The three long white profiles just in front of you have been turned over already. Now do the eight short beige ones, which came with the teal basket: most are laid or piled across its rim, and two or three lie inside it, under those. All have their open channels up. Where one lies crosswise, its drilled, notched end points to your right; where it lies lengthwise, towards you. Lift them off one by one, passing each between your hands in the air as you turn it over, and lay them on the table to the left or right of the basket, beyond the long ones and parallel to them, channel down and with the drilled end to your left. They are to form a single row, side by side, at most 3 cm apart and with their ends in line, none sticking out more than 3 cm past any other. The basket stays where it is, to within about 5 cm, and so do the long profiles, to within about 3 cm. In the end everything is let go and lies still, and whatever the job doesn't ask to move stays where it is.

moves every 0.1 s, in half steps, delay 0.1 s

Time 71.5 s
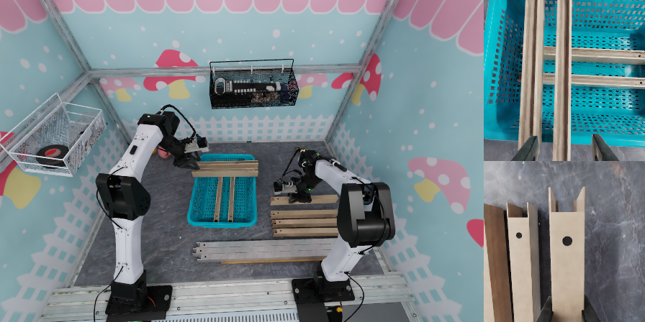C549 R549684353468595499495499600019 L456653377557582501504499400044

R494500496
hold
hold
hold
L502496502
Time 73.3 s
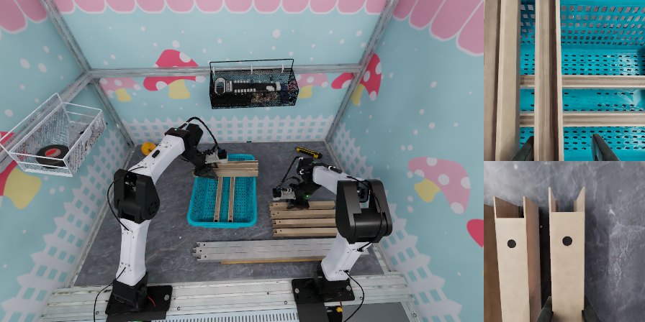C549 R549693352466594499495500600019 L474668375558581497499497400044

R506518504 L507518512504496502500
R506518502 L497504516504496502500
R504518502 L495504512504496504500
R504516502 L493504512502496504500
R504510502 L493504512502496504500
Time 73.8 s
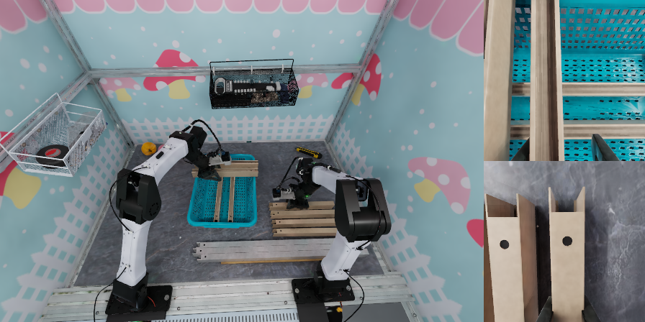C549 R549694352467594498495500600019 L477670375558581497499497400044

R502506502500502500514 L494504510502496504468
R502504502500502500513 L496502508502498502468
R502504502500502500511 L498500506502498502482
L498500502502500502493
L498500502502500502493
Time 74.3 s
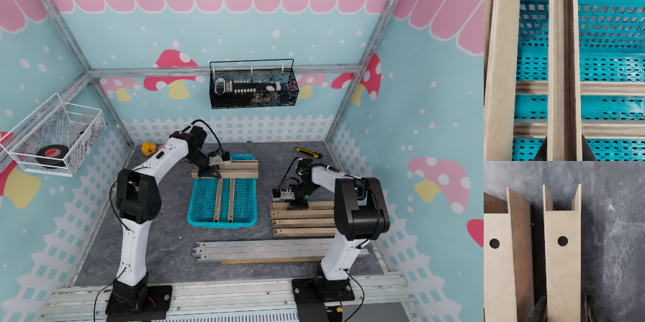C549 R549695353467594499495500600031 L476671376557582498500497400020

L498500502502500502493
L498500502502500502481
hold
hold
hold
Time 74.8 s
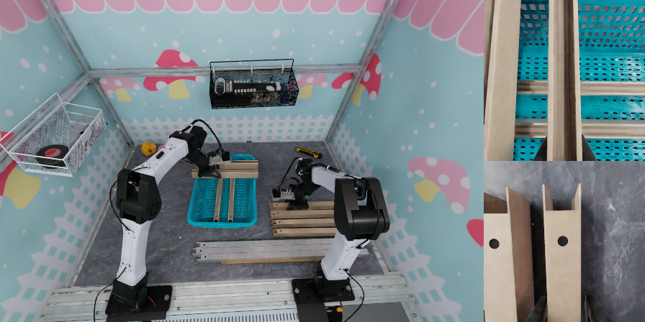C549 R549695353467594499496500600031 L476671376557582499500498400020

hold
R500480498 L498484496
R498460498 L498468492
R498430500 L499440486
R498400506 L503418478498500496490
R487390515502508508500 L509412474493494486490
R479396513495516516500 L511420469489486477490
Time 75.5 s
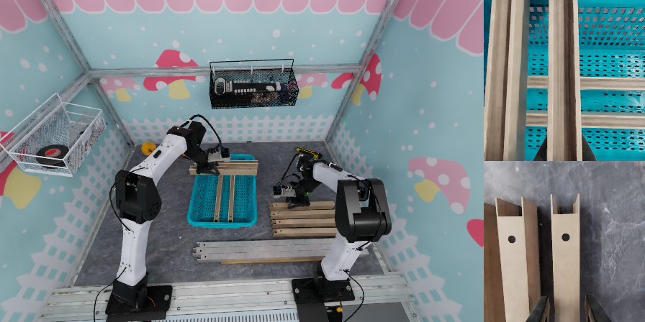C549 R549686354467594498496500600031 L475663377554584502502501400020

R465414510487524527500 L516434465484478467490
R456424508482530535500 L526430463482472455490
R449430514480532541540 L531420473486468447490
R447432520478534545540 L533414486491466442490
R445434523478534547535 L532412492493466440490
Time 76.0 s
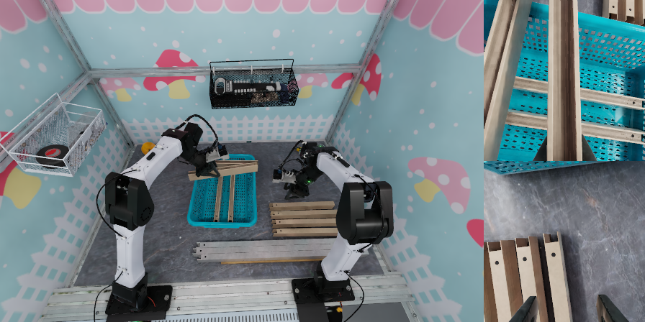C549 R543672357452588498511508599070 L476661371564577502519486403020

R443434523476534549515 L534412494493468438490
R443430525478534551508 L534410496493470436490
R443426529478532551500 L534406496495470434490
R442424531478532551500 L532404495495472434490
R442422535478530553500 L532400495497474434490
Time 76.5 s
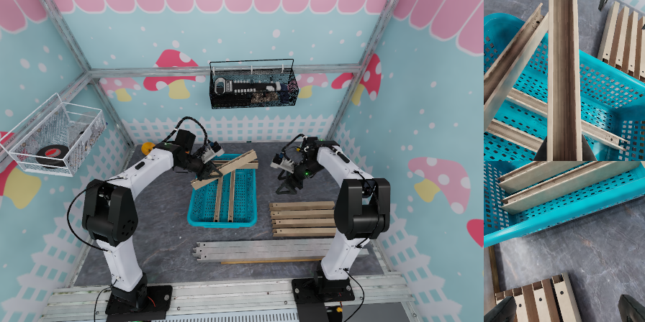C549 R534663361431572499526526593084 L479658368580559513537468413020

R442422535478530553500 L530396497499476434490
R442420539480528553500 L530396495499478434490
R442418543481526553500 L528394493499480434490
R442414545483526555500 L529392489501480434490
R438410543483522555500 L527388487503482434490
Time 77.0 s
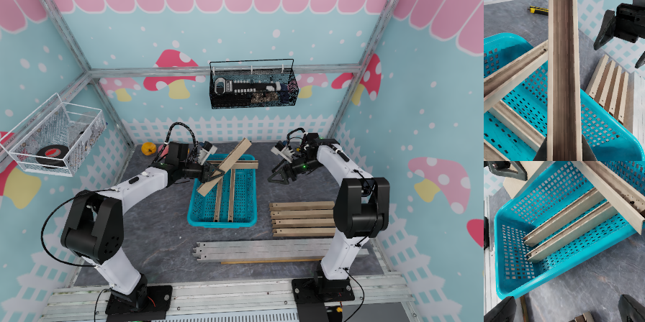C549 R525652367414551505534549581084 L481654368589537528545447428020

R438410539483520555500 L529384483503484436490
R440400537485520555500 L527382483505484436490
R442390537487518555500 L521384485505482438490
R444380539489518556500 L517386483505482438490
R446376542491516556500 L513386483503480440490
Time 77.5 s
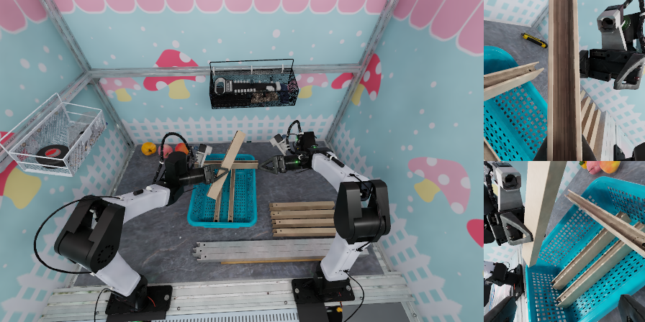C549 R515645372405527512529573562084 L486648366591514539536426442020

R446374542491516554500 L511384478503482440490
R448370538494514552500 L507388478501482442490
R459380528500510542500 L501398480506488452490
R465390526502512538500 L497402480508488456490
R473412527500512534500 L495408480508490460490
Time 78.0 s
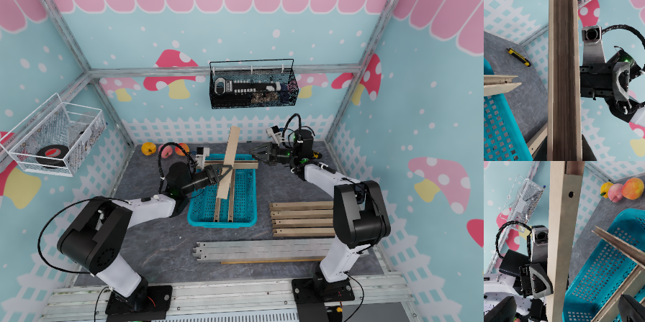C549 R506632377402506517513586550084 L489642365587496549522414455020

R477432525497512530500 L497416478508490462490
R481446523497512526500 L497420476508494466490
R489454518501510518500 L493426478513496475490
R491456514505510516500 L491430478513496477490
R491460514505508514500 L493432476513498479490
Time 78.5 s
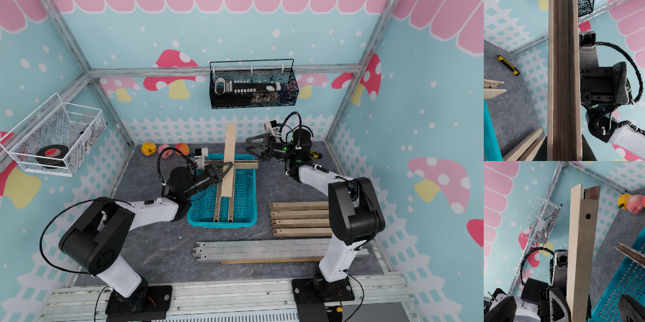C549 R503626380402496521505591541084 L490639365583489555514409462020

R487462513505508514500 L495432474513498479490
R487462515505508514500 L495432472515500479490
R487460515507510516500 L493432474515498479490
R491458516509510514500 L493434474515500479490
R493458512513508513500 L493436474517500483490
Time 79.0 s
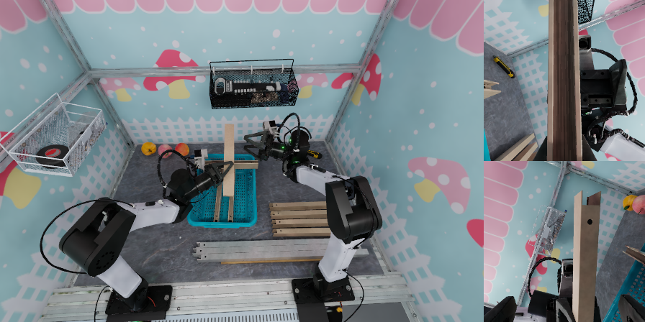C549 R501624381403492524501594535084 L491637364580486558509406466020

R498462510516506509500 L493438474519502485490
R500464508516506507500 L491440476519502487490
R500466508516506507500 L491440474519502489490
R500466508518506507500 L493442474519502489490
R500466508518506507500 L493446478518502491490
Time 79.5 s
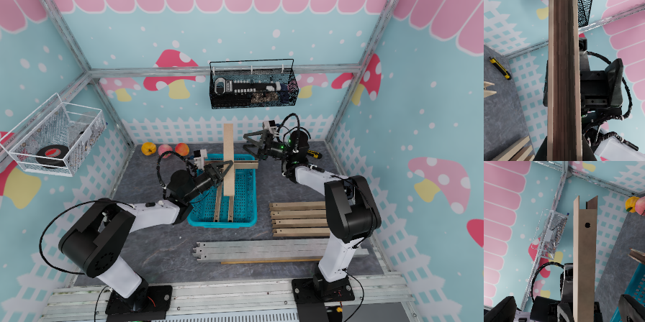C549 R501624382404491525500594534084 L490635363579483559506407465020

R500468506516504505500 L497460484514502493490
R498474504512502503500 L498480492508502496490
R500484502508502502500 L500496496
R500494500 L502504498
L502506500
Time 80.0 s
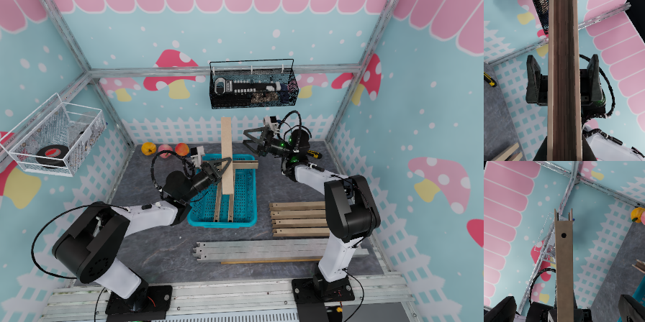C549 R500619382404486526498591541084 L490629361579476557502409458020

R500504500 L500506500
R500506500 L502504500
R500506500 L502504500
R500506500 L500504502
R500506500 L500504502
R500506500
R500506500
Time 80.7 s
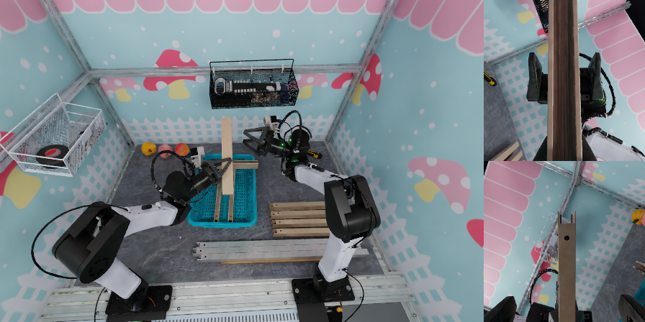C549 R500619382405486526498591542084 L490629361579476556502409458020

R500506500
R482504497
R466502496
R442502493
R430498497
R434494503
